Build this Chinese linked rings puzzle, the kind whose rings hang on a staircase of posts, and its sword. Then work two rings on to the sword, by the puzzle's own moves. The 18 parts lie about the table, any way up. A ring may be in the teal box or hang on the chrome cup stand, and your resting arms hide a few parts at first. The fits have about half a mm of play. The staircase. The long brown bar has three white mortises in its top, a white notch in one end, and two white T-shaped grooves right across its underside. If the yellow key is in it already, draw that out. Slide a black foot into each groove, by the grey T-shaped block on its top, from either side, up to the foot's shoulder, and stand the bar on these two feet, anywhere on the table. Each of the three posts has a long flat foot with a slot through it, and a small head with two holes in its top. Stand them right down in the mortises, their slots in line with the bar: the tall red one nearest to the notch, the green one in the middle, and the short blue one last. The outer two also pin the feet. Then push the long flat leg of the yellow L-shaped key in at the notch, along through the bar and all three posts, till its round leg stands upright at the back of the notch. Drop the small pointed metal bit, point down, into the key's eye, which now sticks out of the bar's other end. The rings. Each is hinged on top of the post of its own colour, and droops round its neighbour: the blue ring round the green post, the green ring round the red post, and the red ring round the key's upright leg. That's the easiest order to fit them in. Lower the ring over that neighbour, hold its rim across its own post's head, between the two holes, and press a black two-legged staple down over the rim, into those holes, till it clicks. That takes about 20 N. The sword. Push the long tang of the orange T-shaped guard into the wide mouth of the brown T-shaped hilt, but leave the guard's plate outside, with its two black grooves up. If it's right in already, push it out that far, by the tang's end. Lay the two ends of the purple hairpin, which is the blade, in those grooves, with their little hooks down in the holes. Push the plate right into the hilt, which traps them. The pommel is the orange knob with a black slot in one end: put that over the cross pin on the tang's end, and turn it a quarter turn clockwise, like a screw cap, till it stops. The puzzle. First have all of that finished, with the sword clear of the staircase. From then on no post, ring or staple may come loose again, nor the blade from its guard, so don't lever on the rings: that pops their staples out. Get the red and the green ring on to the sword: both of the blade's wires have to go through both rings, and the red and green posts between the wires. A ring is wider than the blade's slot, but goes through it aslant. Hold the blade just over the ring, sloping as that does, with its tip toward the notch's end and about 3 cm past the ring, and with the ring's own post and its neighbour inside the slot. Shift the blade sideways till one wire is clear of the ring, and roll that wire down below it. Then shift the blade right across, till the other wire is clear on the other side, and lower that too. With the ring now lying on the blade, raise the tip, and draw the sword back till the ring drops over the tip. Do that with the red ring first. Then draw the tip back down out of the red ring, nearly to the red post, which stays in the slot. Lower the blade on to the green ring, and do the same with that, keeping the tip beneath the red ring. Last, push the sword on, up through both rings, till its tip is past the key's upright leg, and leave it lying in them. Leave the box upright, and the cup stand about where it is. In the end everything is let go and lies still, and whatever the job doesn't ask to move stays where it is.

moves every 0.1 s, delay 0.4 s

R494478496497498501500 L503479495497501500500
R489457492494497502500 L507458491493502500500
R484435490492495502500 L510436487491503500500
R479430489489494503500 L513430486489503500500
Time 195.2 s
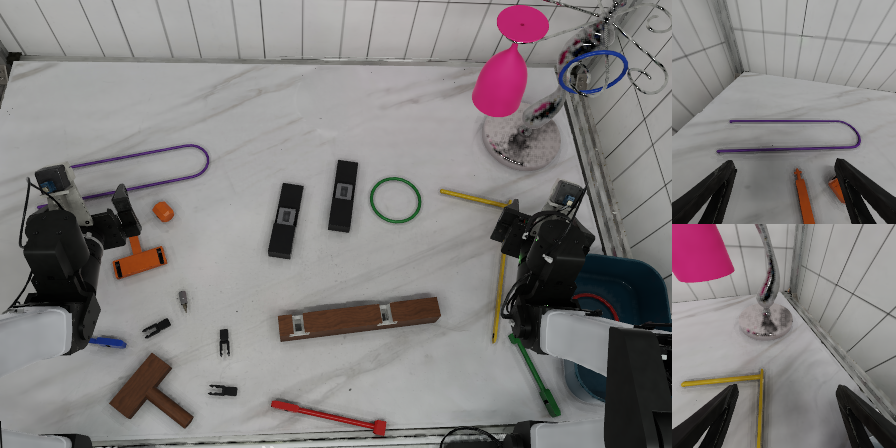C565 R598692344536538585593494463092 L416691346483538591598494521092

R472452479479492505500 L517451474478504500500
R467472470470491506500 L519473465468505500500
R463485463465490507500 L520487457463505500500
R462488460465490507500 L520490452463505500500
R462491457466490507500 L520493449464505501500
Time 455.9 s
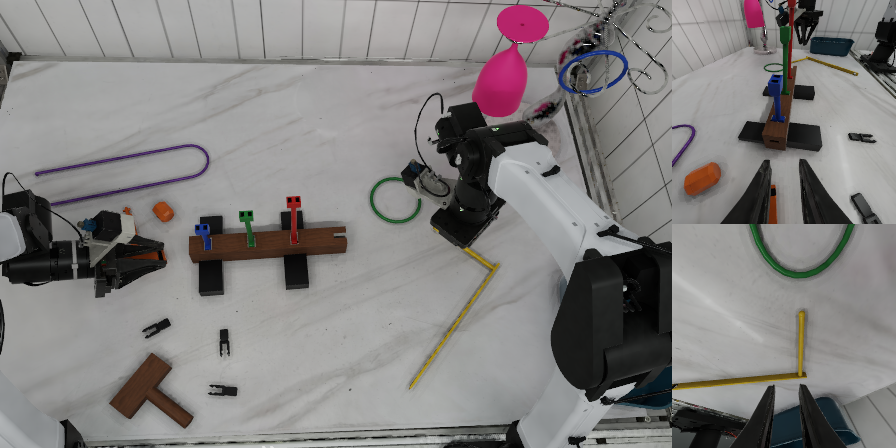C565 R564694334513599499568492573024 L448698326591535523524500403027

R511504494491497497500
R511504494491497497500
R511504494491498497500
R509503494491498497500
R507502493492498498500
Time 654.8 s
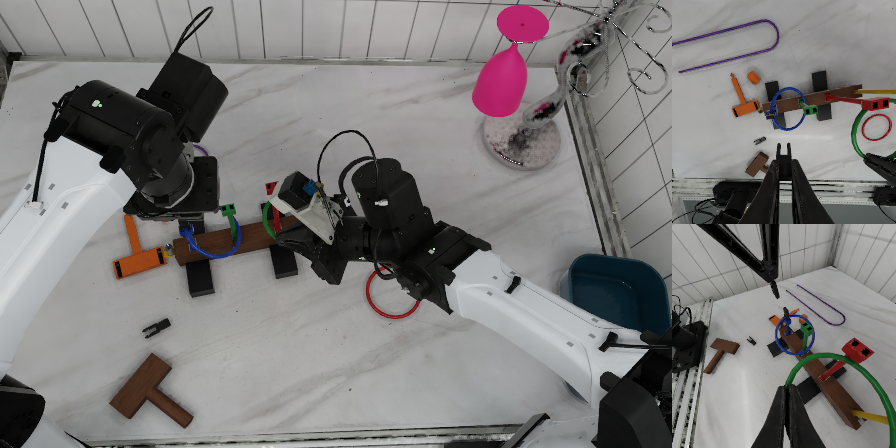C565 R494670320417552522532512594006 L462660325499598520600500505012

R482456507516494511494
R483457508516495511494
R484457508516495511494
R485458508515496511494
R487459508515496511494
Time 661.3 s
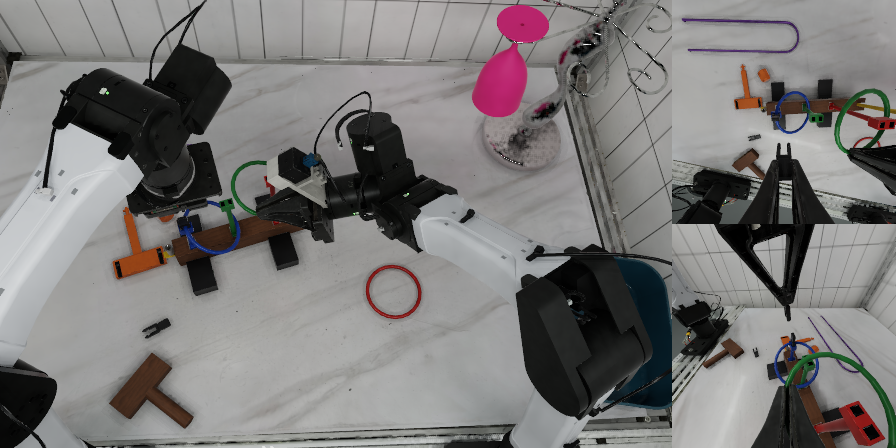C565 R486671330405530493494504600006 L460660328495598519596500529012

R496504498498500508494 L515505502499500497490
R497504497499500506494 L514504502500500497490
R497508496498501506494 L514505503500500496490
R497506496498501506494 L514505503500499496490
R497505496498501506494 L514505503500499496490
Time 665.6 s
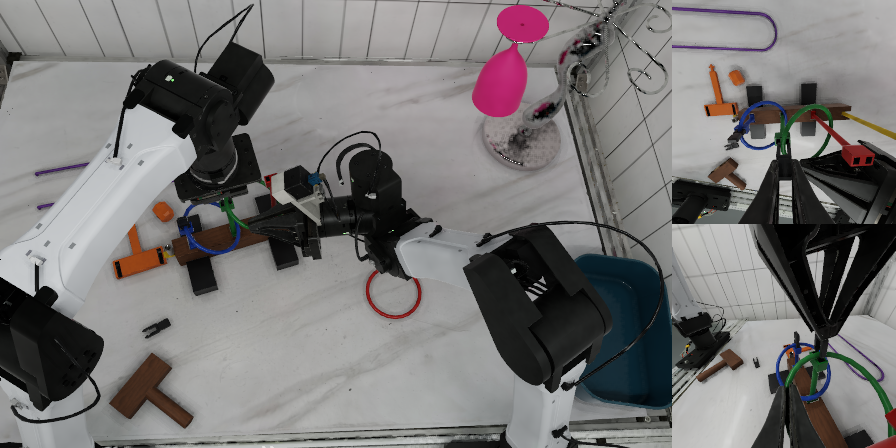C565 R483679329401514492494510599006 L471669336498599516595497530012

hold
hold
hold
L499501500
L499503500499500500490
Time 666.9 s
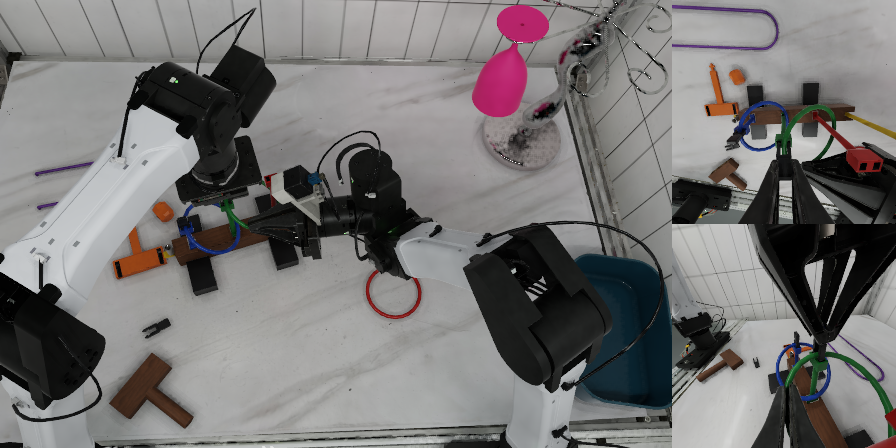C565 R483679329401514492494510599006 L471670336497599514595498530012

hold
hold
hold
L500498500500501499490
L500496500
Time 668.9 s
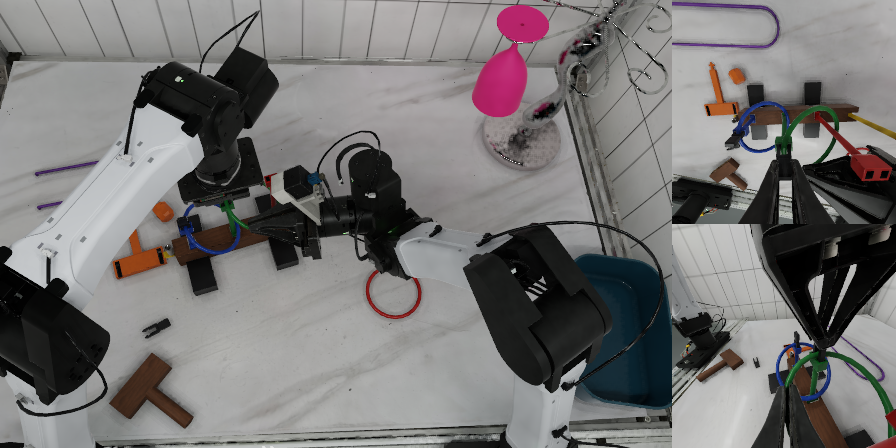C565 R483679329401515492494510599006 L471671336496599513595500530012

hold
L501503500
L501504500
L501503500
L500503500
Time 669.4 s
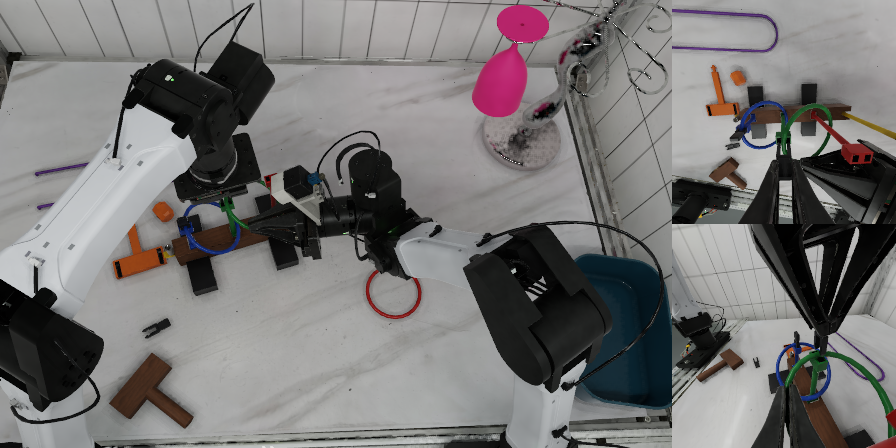C565 R483679329401515492494510599006 L471668336498599516595497530012

L500503500
L501503500
L501503500
L500503500
L500503500
L500503500
L500503500
L500503500
L500503500
L500502497
L501502495500501501490
L501502493499502501490
L501500492
L502498494
L501499496
L500499497500501500490
L500500497
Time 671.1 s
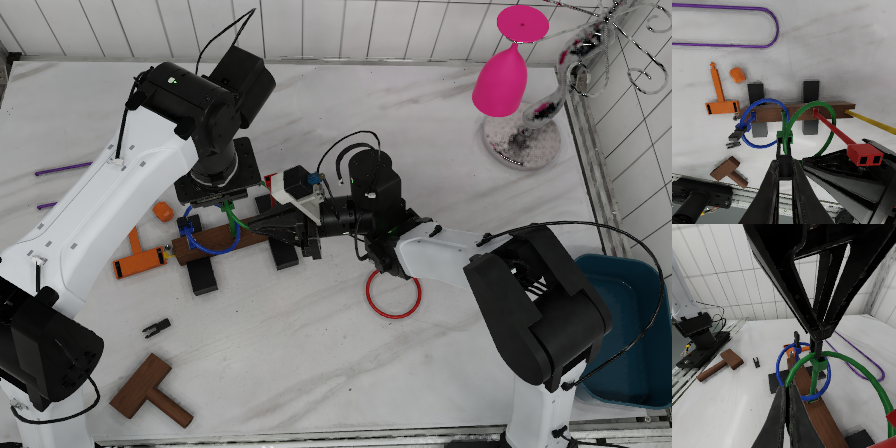C565 R483679329401515492494510599006 L471670335497599514596498529012

L500500497
L500500497
L500500497
L500500497
L500500497
L500500497
L500500498
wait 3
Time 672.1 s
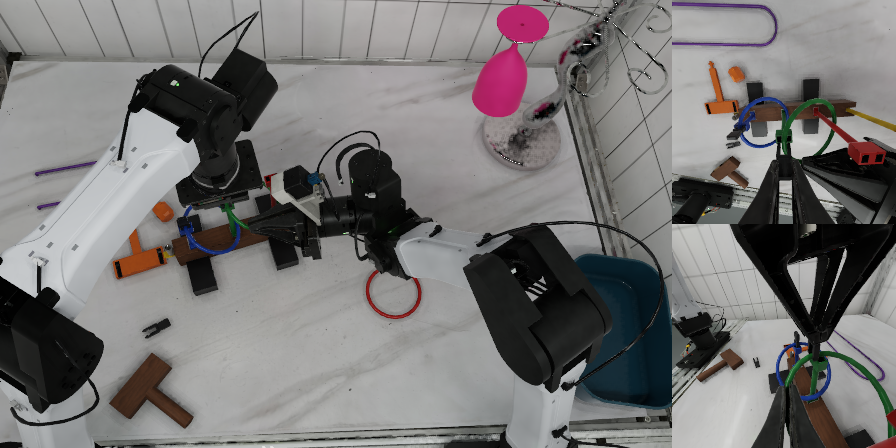C565 R483679329401515492494510599006 L471670334497599514596498528012

L500498500501499500490
L499495501
L498493503502499499490
L497492504502498498490
L498493504
L498495504502498499490
L499496504
L499497504501499499490
L498497504
L498497504
L499497504
L499497504
L499497504
L500497503
L500497503
L500497503
L499498503
L499498503
L499499502
hold
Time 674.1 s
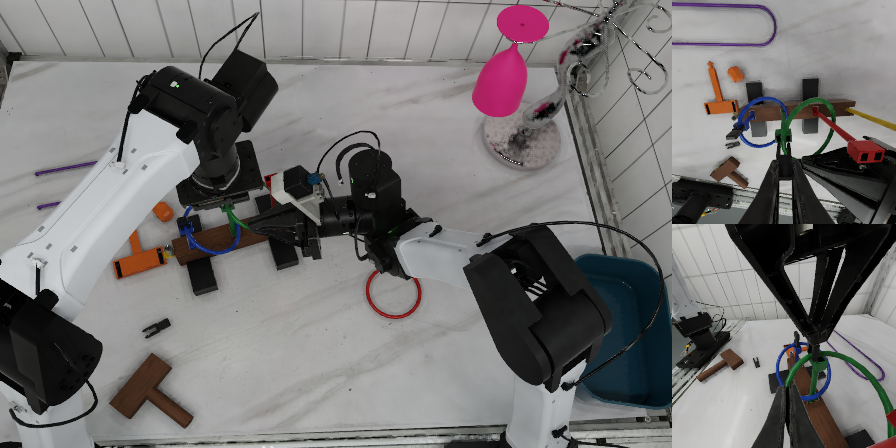C565 R483679329401515492494510599006 L472670334498599514596498528012

hold
hold
hold
L498499501
L497497501501499500490
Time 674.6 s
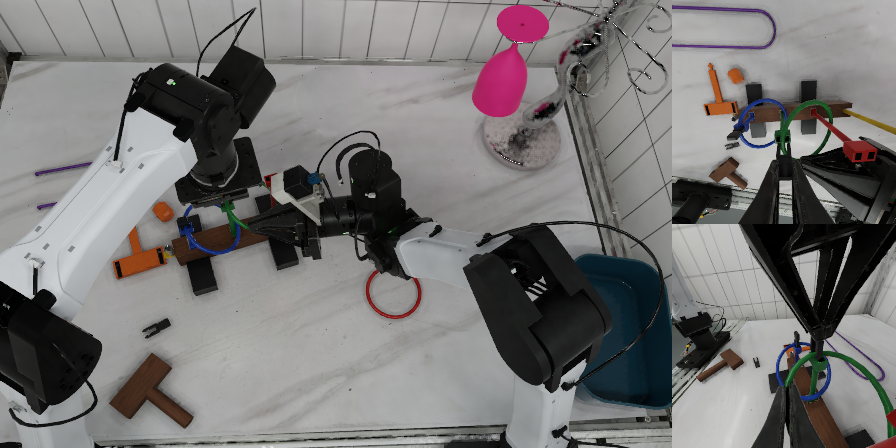C565 R483679329401515492494510599006 L472669335499599515596497528012

L497497502
L497499501
L498500501
L499501500500499501490
L499502500
L499504500499500501490
L499503500
L499503500
L499504500
L499503500
L499503500
L499503500
L499503500
L499503500
L499503500
L500503500
L500502500
L499502499
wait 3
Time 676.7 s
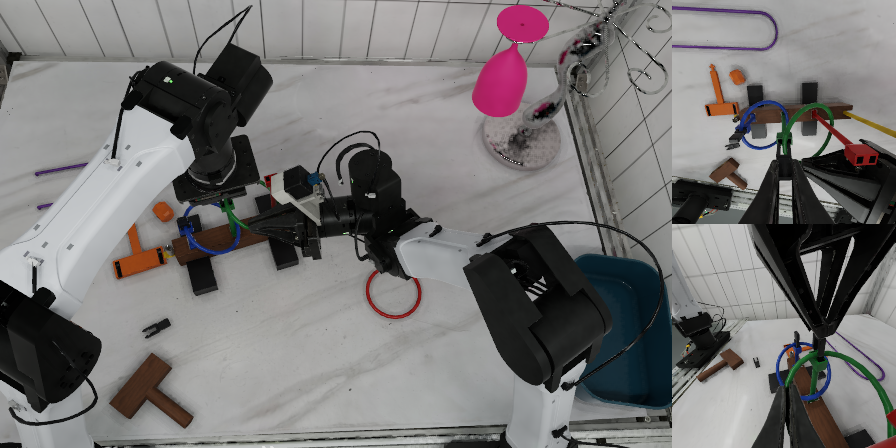C565 R483679329401515492494510599006 L471669335498599515596497529012

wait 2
L500501499
L500501500499500501490
L500502499
L500502499
L500504499
L500505499498500502490
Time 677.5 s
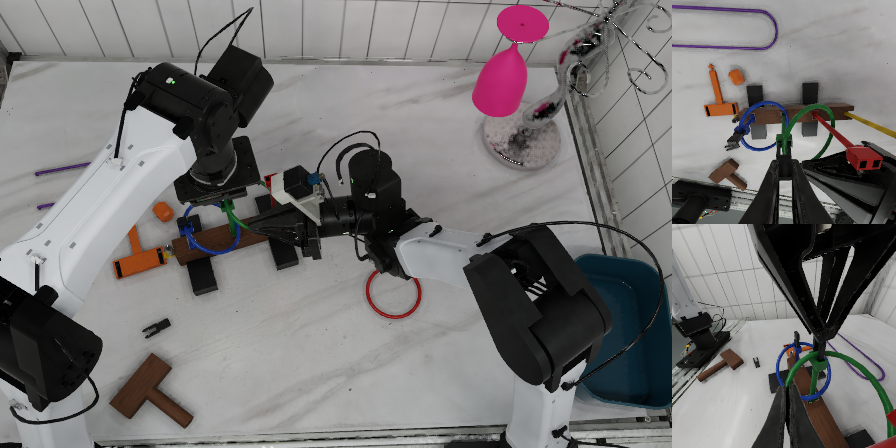C565 R483679328401515492494510599006 L471670335498599515596497529012

L500506499
L500507499497500502490
L500506499498500502490
L500505499
L500503499
L499503499
L500503499
L500503499
L499503499
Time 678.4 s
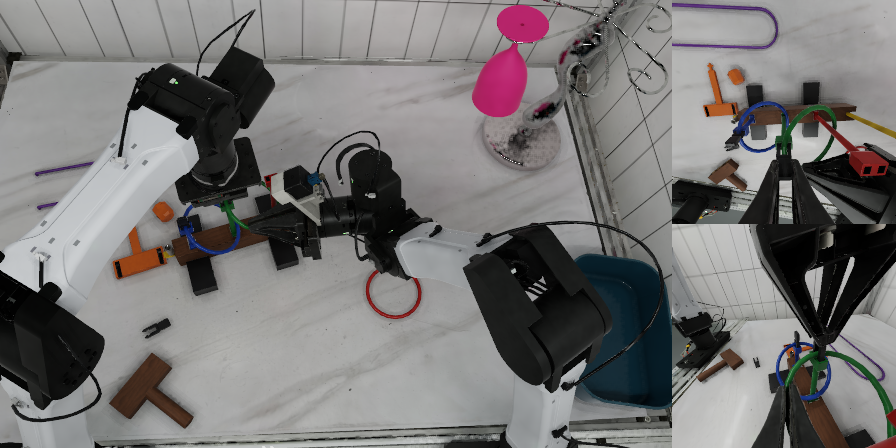C565 R483679328401515492494510599006 L471671336498599514596498529012

L499503499
L499502499
L499502499
L499501499
L498501499
hold
hold
R500500500500499500514
R500500500500499500510
R500500500500499500507
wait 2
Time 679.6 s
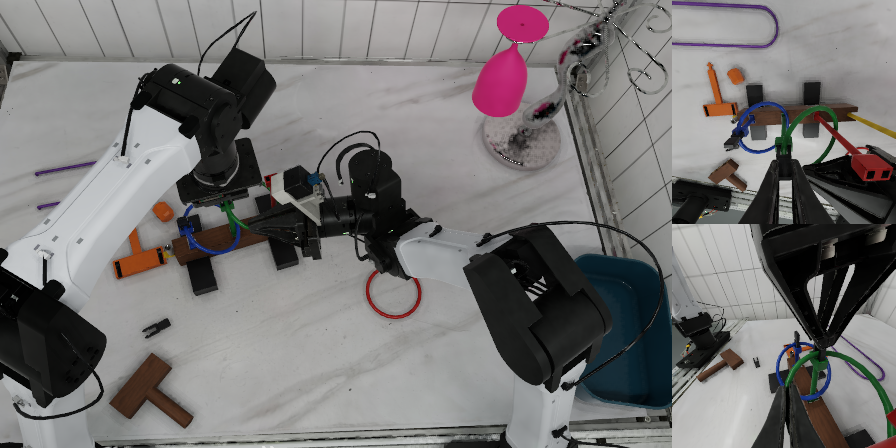C565 R483679328401515492494510599007 L471672336497599514596499529012

hold
hold
hold
R504497501
R509494502
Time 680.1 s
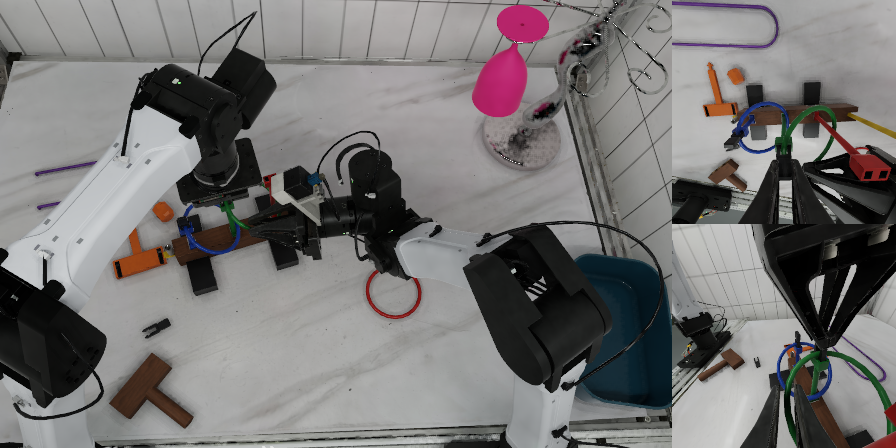C565 R483679328401515492493510599015 L471672336497599514596499529012

R514493501 L499504497497500501490
R518491501 L498507496496500501490
R522488495 L498511494494500502490
R525485487 L498514493492500502490
R528480481503500502500 L497518491491500503490
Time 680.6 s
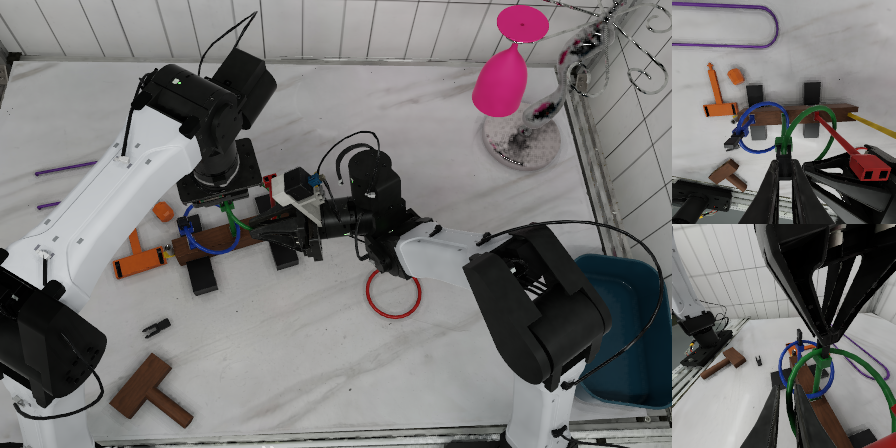C565 R484680328402515490492511599015 L471672336497599514596499529012

R528479479503500502500 L497521489489500503490
R520482484503499502500 L496521489489500503490
R511486490503499502500 L496524488488500504490
R505491494 L496528486486500504490
R504493495 L495531484484500505490
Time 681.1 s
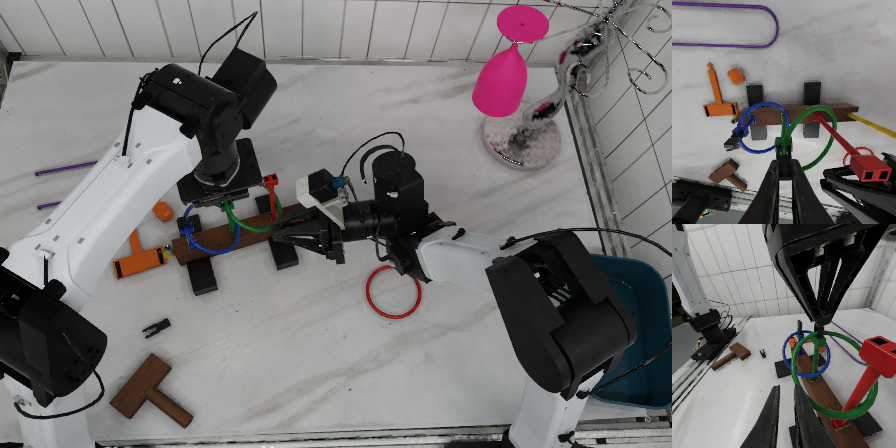C565 R492679326402516491493513599015 L471672336497599513596499529012

R504493496 L494533483483500505490
R503492497 L494535481482500506490
R503492498 L493536479481500506490
R502492499 L493539478480500506490
R501495499 L492541477479500506490
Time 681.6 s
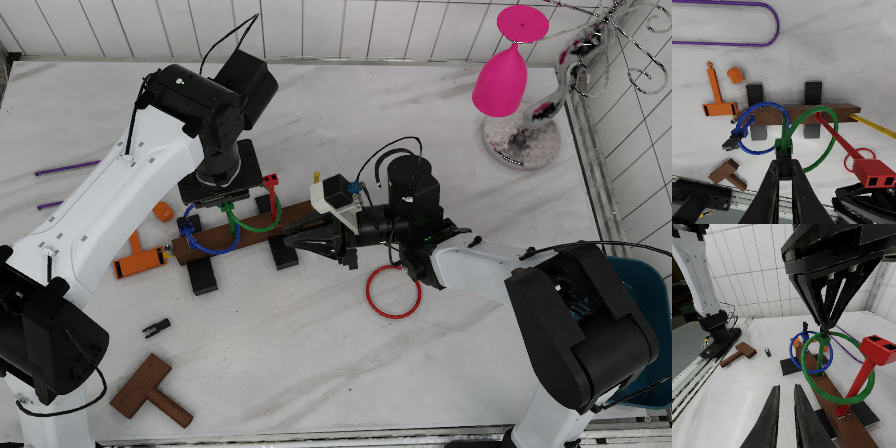C565 R496677324402515491492512599015 L471673336496599512595500530012

L492543476478500506490
L492545475477500507490
L492547475476500507490
L491548474475500507490
L491548474476500507490
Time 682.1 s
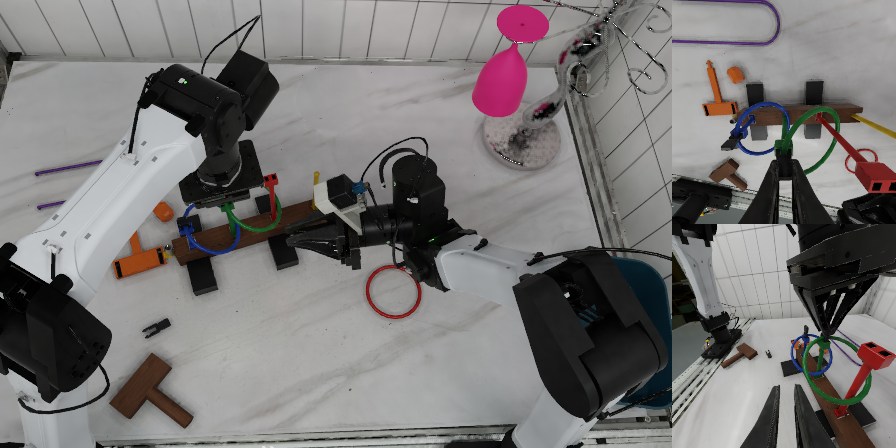C565 R496675323401514491492510599015 L471673336496599512595501530012

L492548474476500507490
L491548474476500507490
L491548474476500507490
L491548474476500507490
L491548474476500507490
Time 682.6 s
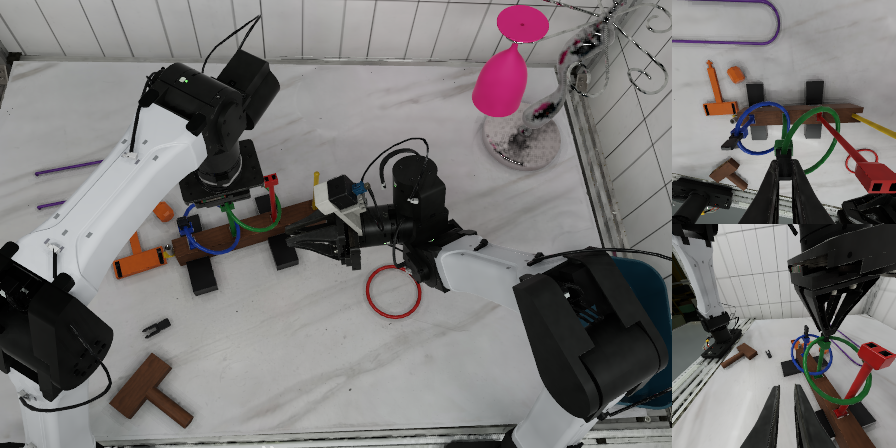C565 R496675323401514491492510599015 L471673336496599511595501530012

L491548474476500507490
L491548474476500507490
L493542477479500506490
L494535480482500504490
L495529484485500503490
L496523487488500502490
L497517490491500501490
L497512493494500500490
L498506496497500499490
L499500499500500498490
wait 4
L499500499499500498516
L499500499499500498516
L500500499499500498513
L505496504502501496500
L505496504502500496500
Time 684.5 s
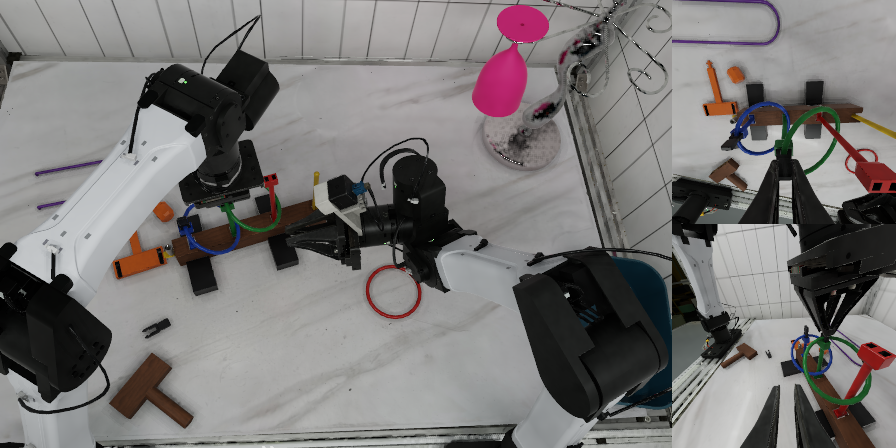C565 R496675323401514491492510599015 L471673336496599511595501530013

L505496504502500496500
L505496504502500496500
L504496504502500497500
L504486502502501498500
L504476501502501498500
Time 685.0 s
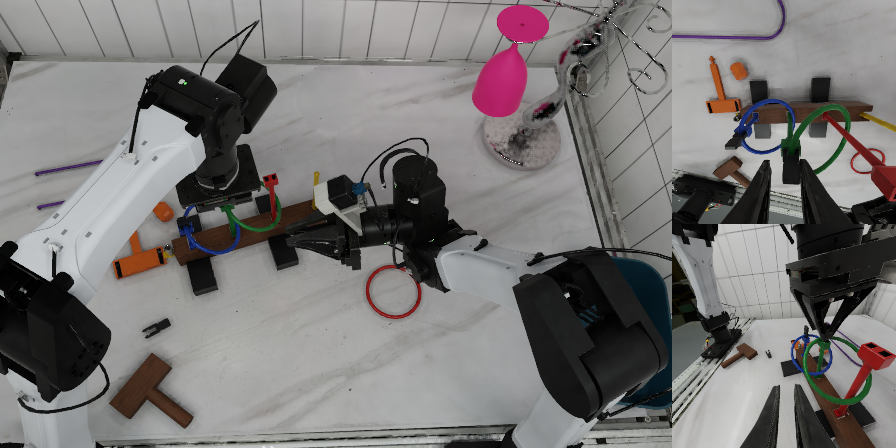C565 R496675323401514491492510599015 L470675334494599509595503530027

L501472496502505498500
L496478490501508499500
L491487482499512501500
L488484480500515500500
L486479478502518499500
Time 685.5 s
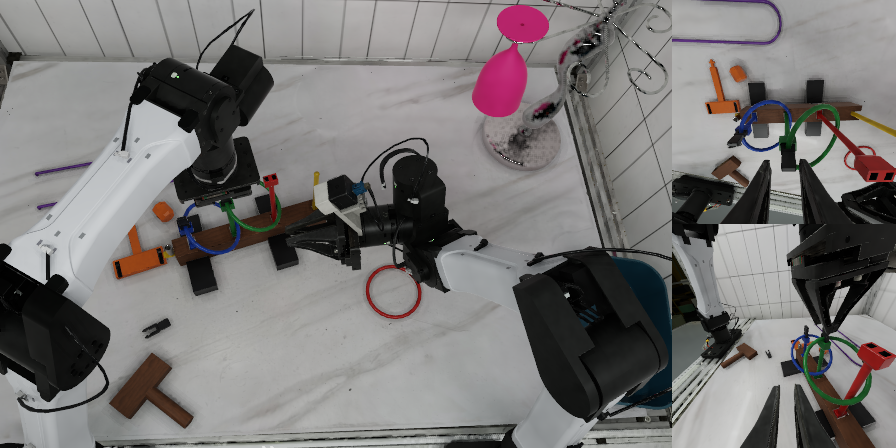C565 R496675323401514491492510599015 L470670336497599512596499529027

L485478477503520498500
L484481475503524498500
L484484475504526498500
L484489476504529498500
L486493478505530497500
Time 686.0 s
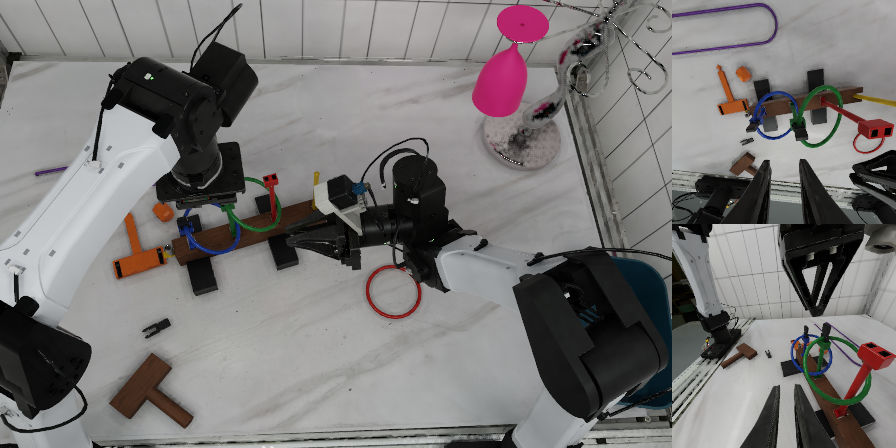C565 R496675323401514491493510599015 L466666330499599511599500515027

L487500480505530497500
L489506481506531497500
L490514483506531497500
L492519485507531496500
L493524487507531496500
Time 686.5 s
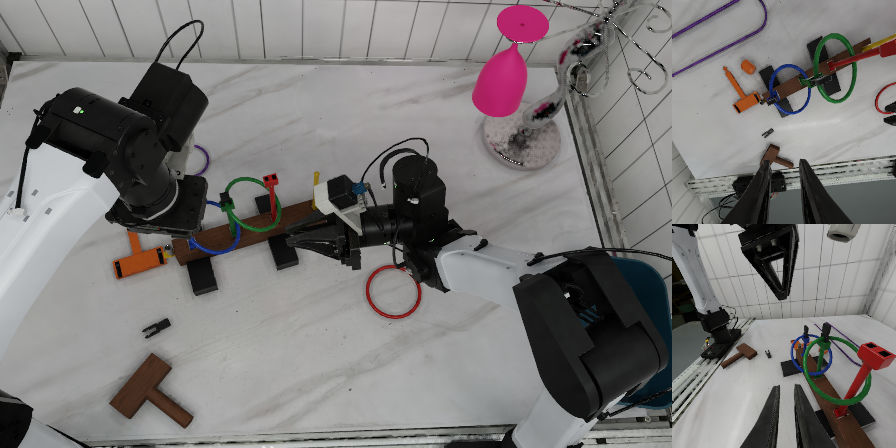C565 R496675323401514491493510599015 L458662319503599511599499485027

L494528489508530495500
L499519496507524495500
L501521498508523495500
L502524500508523495500
L500527496507521495500
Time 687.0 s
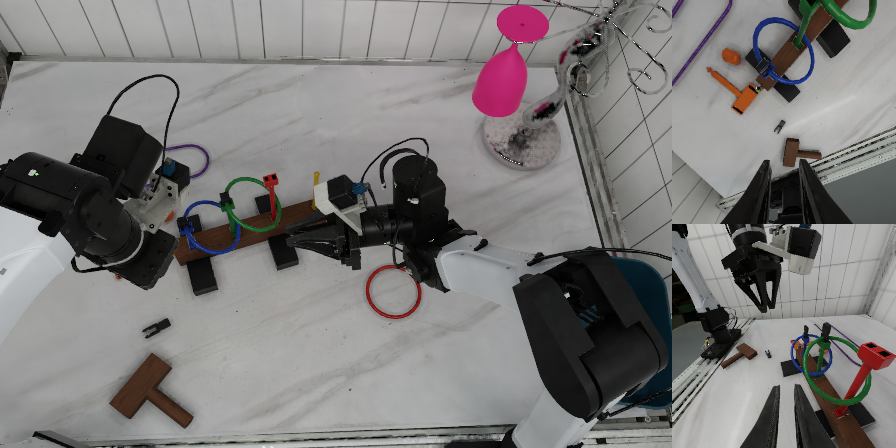C565 R496675323401514491493510599015 L450672309507599510588498452027

L499527497507520495500
L501524500508519495500
L502523501507518495500
L504518502507516495500
L505514504507514495500
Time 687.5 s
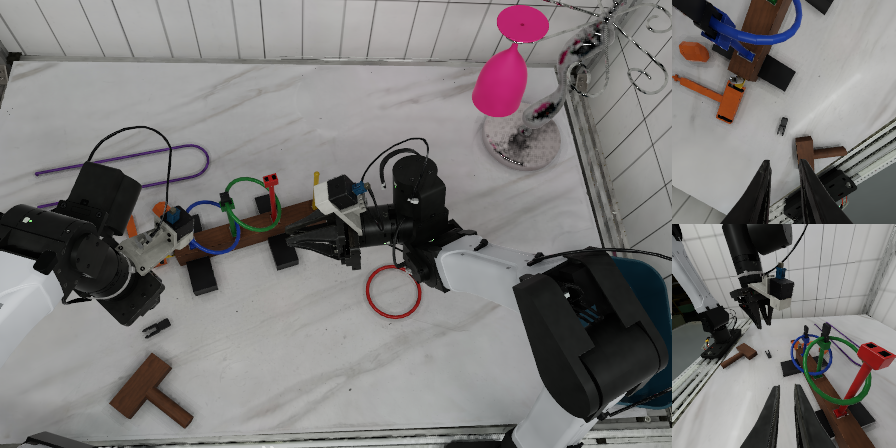C565 R496675323401514491493510599015 L446685304512599509573497432027

L505510504507512495500
L505507504506509496500
L505506504505508496500
L505505503504507496500
L505505503504506496500
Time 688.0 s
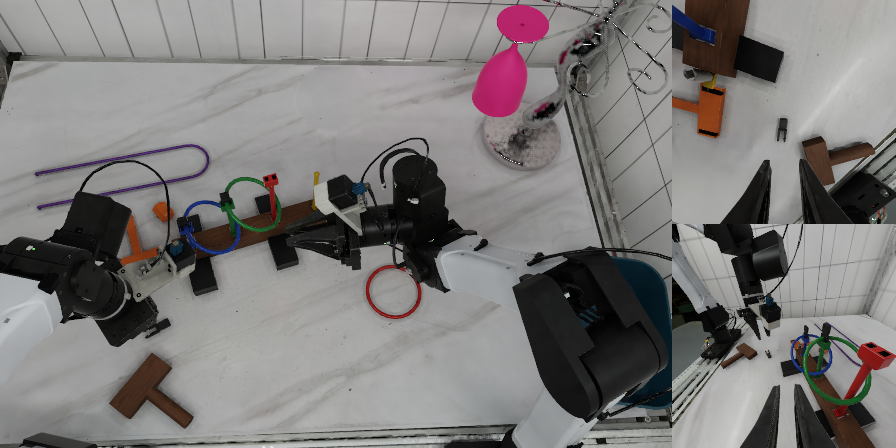C565 R496675323401514491493510599015 L444695301515598508560498420027

L505505502504505496500
L505505501503505496500
L505502502503504496500
L506499503503503496500
L506497504503502496500
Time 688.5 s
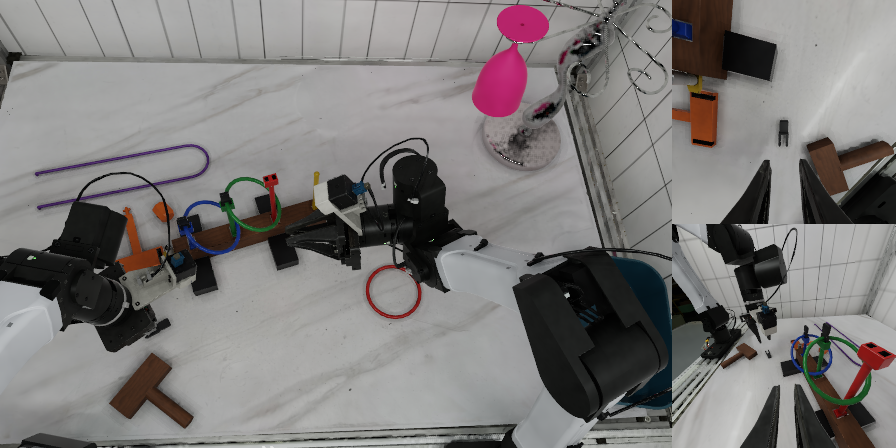C565 R496675323401514491493510599015 L444699301517598509553499415027

L506497503502502496500
L506497502502501497500
L506497502502501497500
L505498502502501497500
L504498501
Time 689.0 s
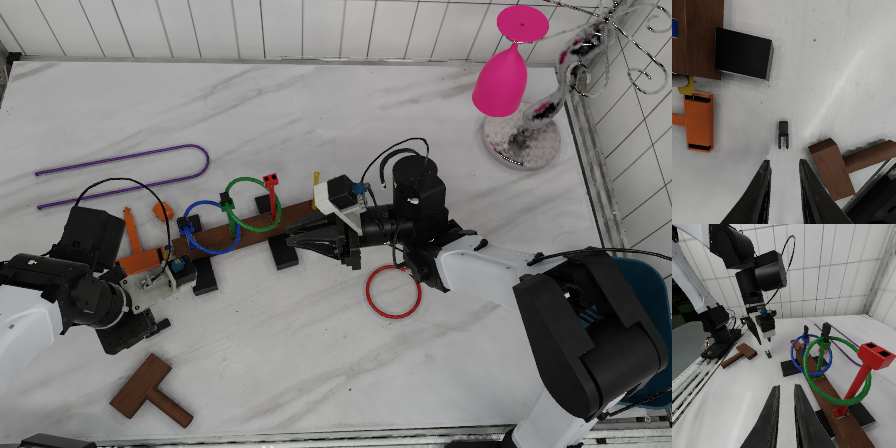C565 R496675323401514491493510599015 L444701300517598510551500414027

L503499500
hold
hold
hold
hold
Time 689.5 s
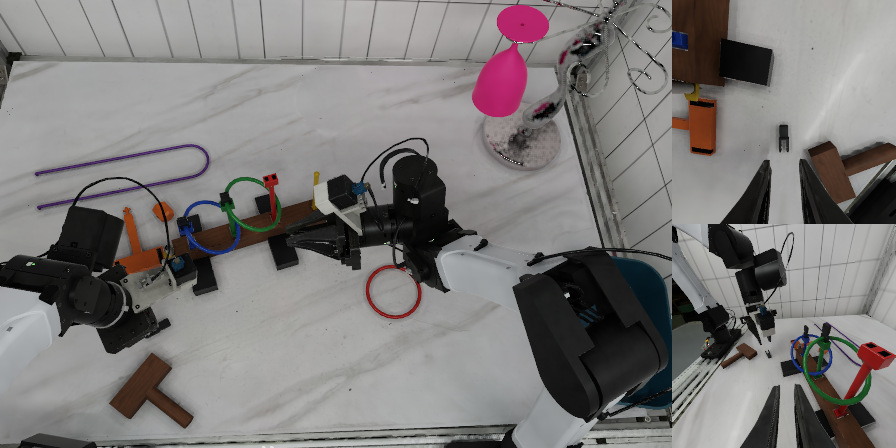C565 R496675323401514491493510599015 L445700301520597512550500414027

L501509501
L502516502
L503521502
L503518503
L504515505501500500500
L504512506503499500500
L504512505
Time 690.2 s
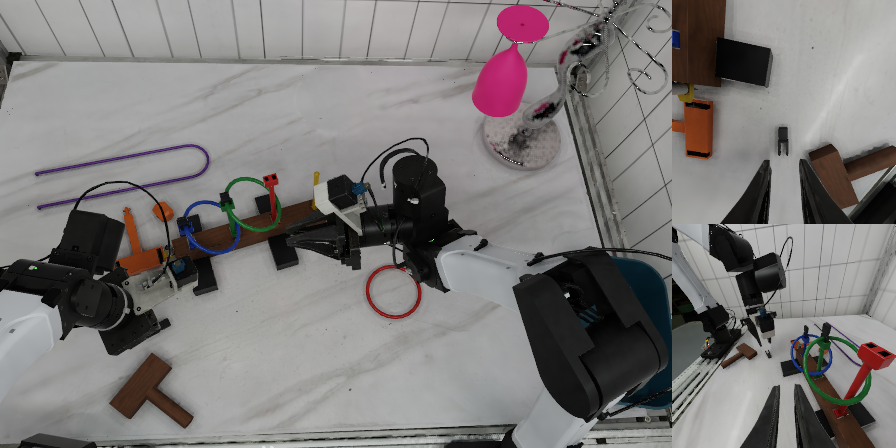C565 R496675323401514491493510599015 L445702301521597512550500413027

L503512504502499500500
L502511505503499500500
L502512505503499500500
L502510504
L502506504
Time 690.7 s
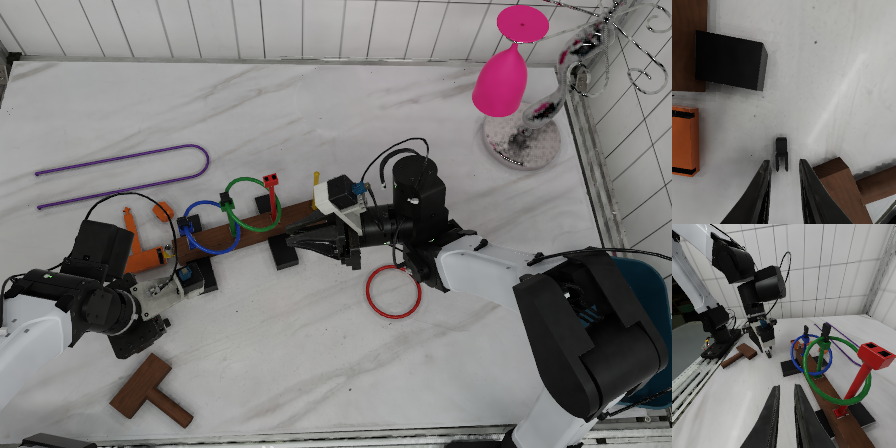C565 R496675323401514491493510599015 L446708301521597514549502413027

L501504504
L500503502
L500504501
L499504500
L499503500
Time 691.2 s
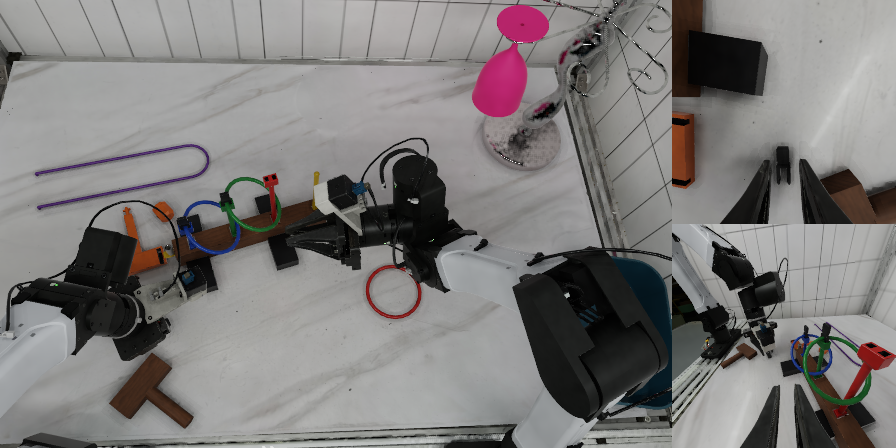C565 R496675323401514491493510599015 L447710302522596517548505413027

hold
hold
hold
L499503500499499501500
L499505500497500501500
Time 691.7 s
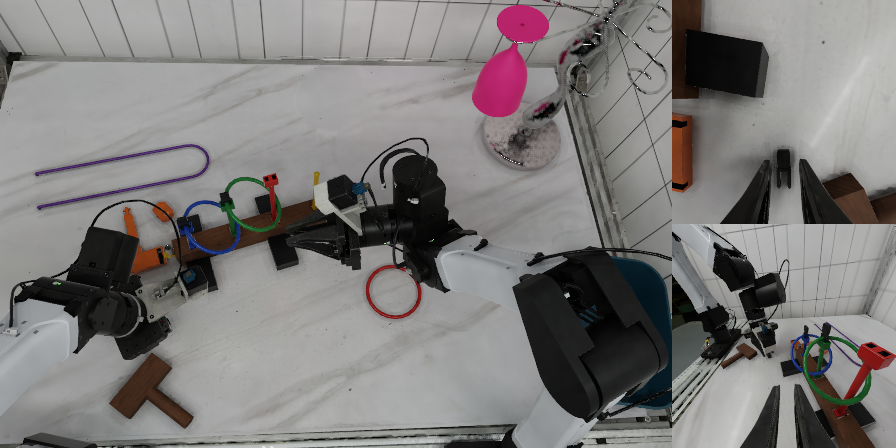C565 R496675323401514491493510599015 L447711302522596517549504413027

L500507500496500501500
L500507501496500501500
L501503503
L501499505
L501499504
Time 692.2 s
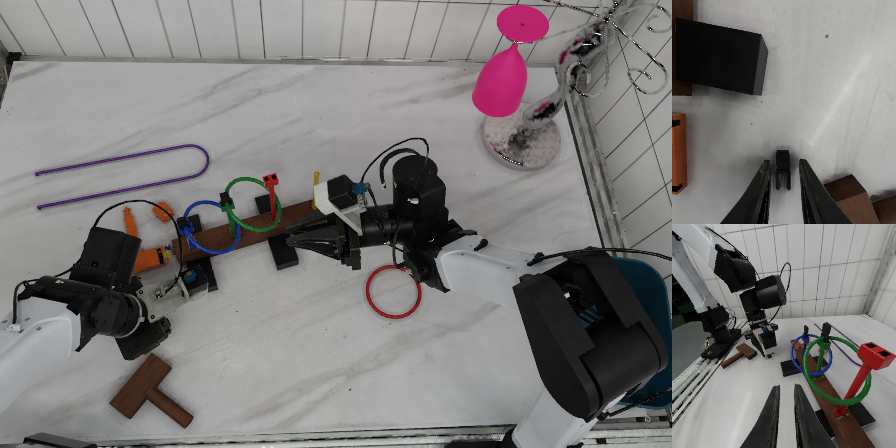C565 R496675323401514491493510599015 L447712302521597514550502413027

L501499504
L501499504
L501499504
L500499503
L500499502
L500499502
L500499502500500500479
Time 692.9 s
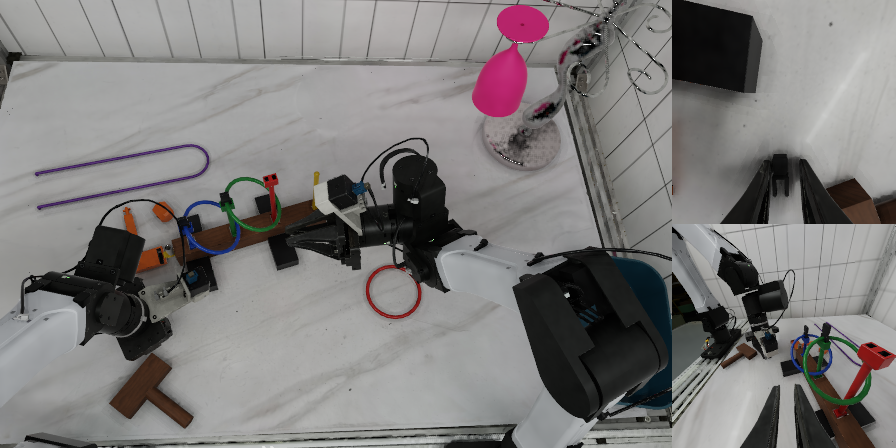C565 R496675323401514491493510599015 L447714302520597512550500413027

L500499501500500500479
L500499500500500500490
L500499499499500500494
L500499499499500500494
L500499499499500500495
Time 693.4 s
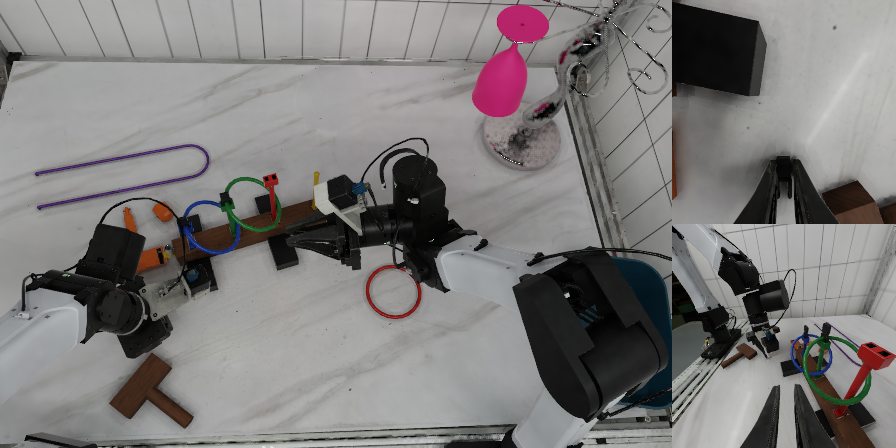C565 R496675323401514491493510599015 L447714303520597512550500413014

hold
hold
hold
hold
hold
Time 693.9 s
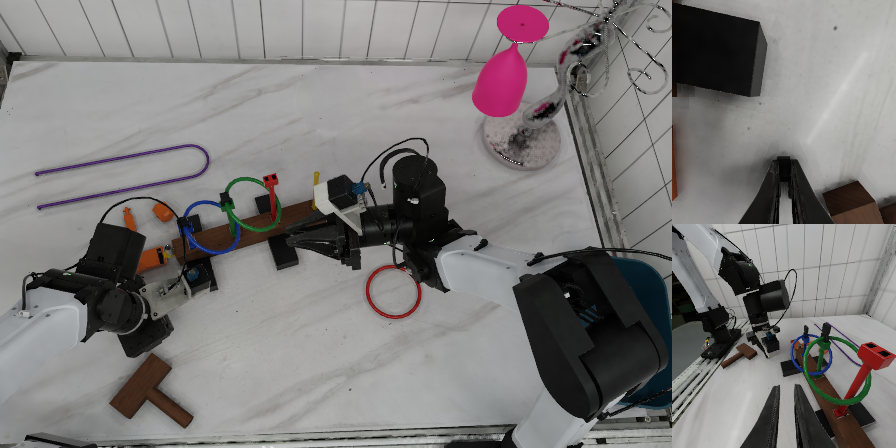C565 R496675323401514491493510599015 L447714303520597512550500413012

hold
R503495499507504500500 L500485500
R507490497514507500500 L500470500
R507489497514507500500 L500472500
R508479497520508502500 L503470499501498497490
R508474498524510502500 L504472495499495496490
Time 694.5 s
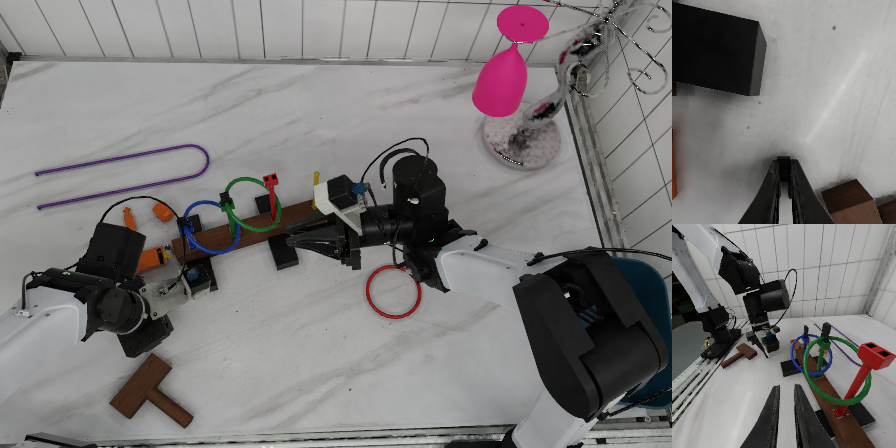C565 R496675323401514492493510599015 L447714302520597511550499413012

R510474496527512502507 L509471496499491493490
R510471497529512502507 L514470500501487489490
R509470497531512502509 L520469502501483486490
R509471497531513502505 L523469503500481483490
R509472497531513502508 L525466506501479482490
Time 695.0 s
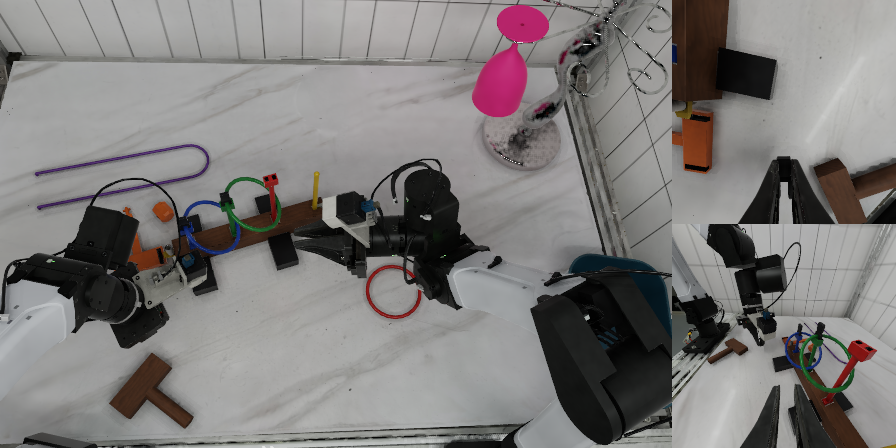C565 R500674322401516504503495600016 L447703304521597513552500415012

R510472497531513502506 L525465508502478481490
R510470498531514502508 L525464508502477481490
R511470497531514502505 L526464510503477480490
R511469496531514503506 L526463513504477480490
R512469496531514503500 L526462515505476480490
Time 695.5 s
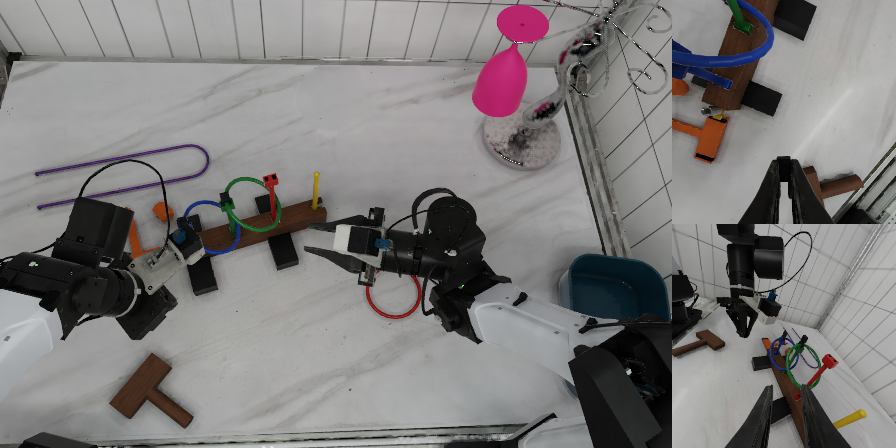C565 R504667320403511522517464592029 L453692306532593521568493427012

R513469496530514503505 L525461517505476480490
R513467496531514503500 L525461518506476480490
R513465496531514503500 L523461520507475480490
R514466495531514503500 L522461520507474480490
R514466494531515503500 L521460521508473480490
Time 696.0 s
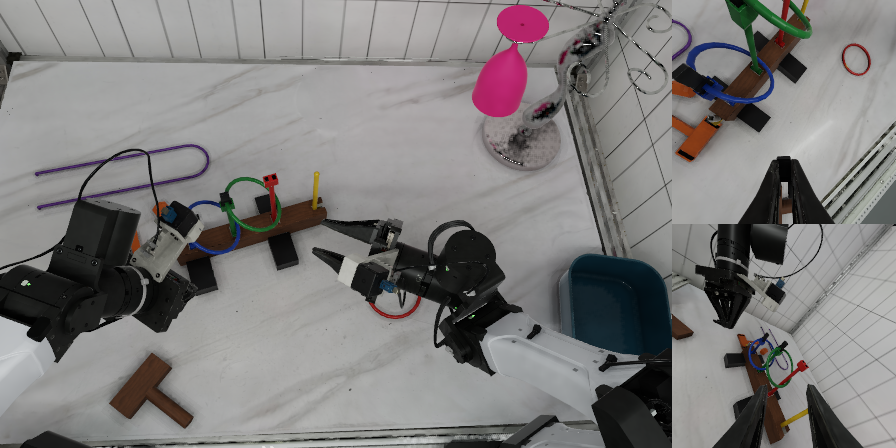C565 R507661318407501537528438573039 L462682307542585532582479447012

R515466493531515503500 L520460522508473480490
R512470495524511504500 L520459523509473480490
R510474497517508504500 L519458524509472479490
R507479498511505504500 L519458524509472479490
R505485497507503503500 L518458524509472478490
